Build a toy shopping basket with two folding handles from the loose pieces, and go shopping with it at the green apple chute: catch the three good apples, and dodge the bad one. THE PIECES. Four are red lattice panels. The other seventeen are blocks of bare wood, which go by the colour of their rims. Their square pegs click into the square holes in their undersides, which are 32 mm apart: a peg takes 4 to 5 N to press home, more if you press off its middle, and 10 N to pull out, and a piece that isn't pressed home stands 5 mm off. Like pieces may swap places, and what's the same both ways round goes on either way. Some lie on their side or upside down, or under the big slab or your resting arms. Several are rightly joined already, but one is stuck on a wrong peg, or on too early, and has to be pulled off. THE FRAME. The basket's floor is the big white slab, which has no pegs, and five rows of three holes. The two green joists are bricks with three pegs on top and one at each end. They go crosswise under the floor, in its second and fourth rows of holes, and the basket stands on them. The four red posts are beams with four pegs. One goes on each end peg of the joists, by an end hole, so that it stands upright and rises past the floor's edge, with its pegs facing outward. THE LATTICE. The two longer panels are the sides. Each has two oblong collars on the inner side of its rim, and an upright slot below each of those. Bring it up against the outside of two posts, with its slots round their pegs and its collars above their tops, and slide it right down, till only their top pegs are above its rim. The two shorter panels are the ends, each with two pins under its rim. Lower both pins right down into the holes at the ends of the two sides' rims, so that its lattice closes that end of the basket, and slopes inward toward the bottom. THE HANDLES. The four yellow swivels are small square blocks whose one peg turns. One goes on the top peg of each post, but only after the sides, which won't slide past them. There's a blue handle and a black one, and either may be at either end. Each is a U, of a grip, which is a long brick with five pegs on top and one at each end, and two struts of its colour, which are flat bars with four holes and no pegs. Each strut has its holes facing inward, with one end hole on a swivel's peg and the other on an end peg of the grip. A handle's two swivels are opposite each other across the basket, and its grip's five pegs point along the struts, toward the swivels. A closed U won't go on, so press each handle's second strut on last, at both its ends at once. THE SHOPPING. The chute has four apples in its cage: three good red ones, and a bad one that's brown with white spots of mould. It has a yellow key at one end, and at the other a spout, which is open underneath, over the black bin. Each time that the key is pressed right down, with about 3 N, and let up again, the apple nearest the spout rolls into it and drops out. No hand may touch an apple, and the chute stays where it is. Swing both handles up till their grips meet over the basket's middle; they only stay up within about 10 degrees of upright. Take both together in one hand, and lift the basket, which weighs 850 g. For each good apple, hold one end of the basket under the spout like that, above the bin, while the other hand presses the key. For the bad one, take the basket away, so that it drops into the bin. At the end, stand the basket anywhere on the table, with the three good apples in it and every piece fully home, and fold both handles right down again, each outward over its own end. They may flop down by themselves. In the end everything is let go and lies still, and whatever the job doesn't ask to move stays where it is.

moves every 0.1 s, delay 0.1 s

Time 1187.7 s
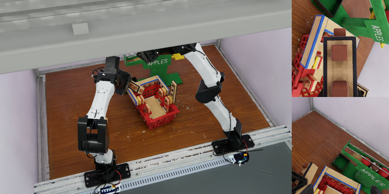C548 R501689494444556562563480575072 L485728481536569562537428559031

R525508502537493519500
R531513500539492521500
R539518498542492523500
R547523495546492524500
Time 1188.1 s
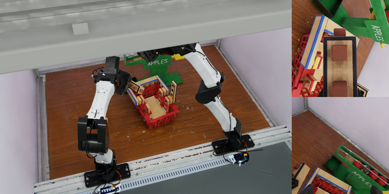C548 R502687495447553567562470573072 L485728481536569562537428559031

R556529492549491525500
R565534490553492526500
R575540488557492527500
R585545485561493527500
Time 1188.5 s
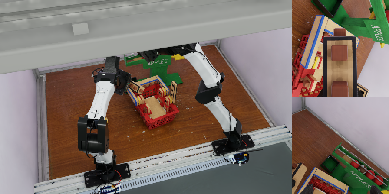C548 R502687495448552568562468572072 L485728481536569562537428559031

R585545485561493527500
R585546485561493527500
R586546485561493526500
R586547485561494526500
R586547486561494526500
R586547486561494526500
R586547486561494526500
R586547486561494526500
R586547486561494526500
R586547486561494526500
R585547486561494526500
R585548486561494526500
R584550486561494525500
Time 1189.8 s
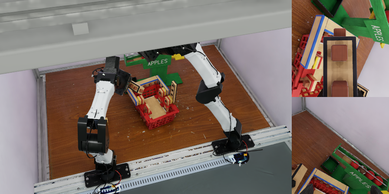C548 R503686495448551568562468572072 L485728481536569562537428559031

R584550486561494525500
R584551486561494525500
R584551487561494525500
R584550487561494525500
R584550487561494525500
R584550487561494525500
R584550487561494525500
R584550487561494525500
R584550487561494525500
R584550487561494525500
R584550487561494525500
R584550487561494525500
R584550487561494525500
R584550487561494525500
R584550487561494525500
R584550487561494525500
R584550487561494525500
R584550487561494525500
R584550487561494525500
R584550487561494525500
R584550487561494525500
R584550487561494525500
R584550487561494525500
R584550487561494525500
R584550487561494525500
R584550487561494525500
R594556485565495525500
R604561483568496525500
R613566481571497525500
R620571480573498526500
R624573481574495527500
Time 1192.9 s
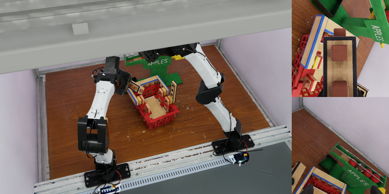C548 R504687494451551571562464569072 L485728481536569562537428559031

R626575483574493529500
R624577481574490531500
R619577480572484532500
R612578478570479534500
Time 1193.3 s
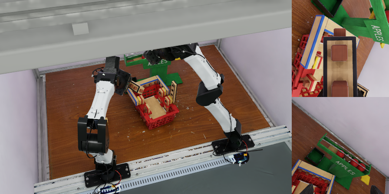C548 R510687494465549580566452558072 L485728481536569562537428559031

R606579477568475534500
R601581476567471534500
R596582474565468534500
R593583473564466534500
